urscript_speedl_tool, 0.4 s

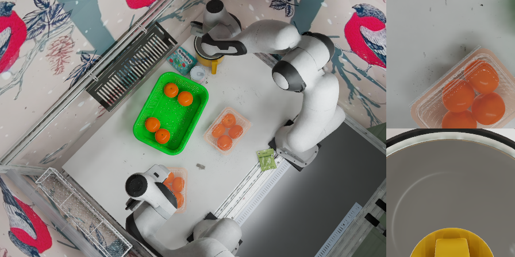R 95 1371 689, 1 100 -3, 94 -2 -33, 42. L -157 1218 -11, 3 100 -4, 68 1 74, 78. Camera 1523, 1 98 19, 100 -1 0

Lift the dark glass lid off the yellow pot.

speedl(in_tool([0.002, 0.000, -0.001, 0.00, 0.01, 0.00]), a=5) # right
rq_move(119) # right
speedl(in_tool([0.000, 0.000, 0.000, 0.00, 0.00, 0.00]), a=5) # left
rq_move(0) # left
